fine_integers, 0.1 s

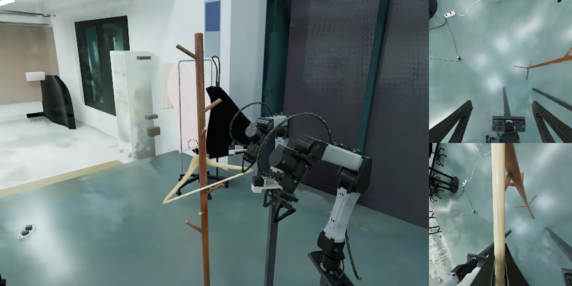R 249 -89 1142, 49 32 -81, -18 -87 -45, 11. L 271 356 1188, 47 1 -88, 1 -100 -1, 93. Camera 590 1188 1702, -15 -94 -31, -99 15 1
24928,-8924,114208,-26241,4018,-6337,1124,27089,35570,118840,-30411,-111,-7527,9320

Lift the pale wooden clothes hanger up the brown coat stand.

24661,-8425,117462,-24354,4581,-6153,0,27089,35570,118843,-30411,-111,-7529,9320
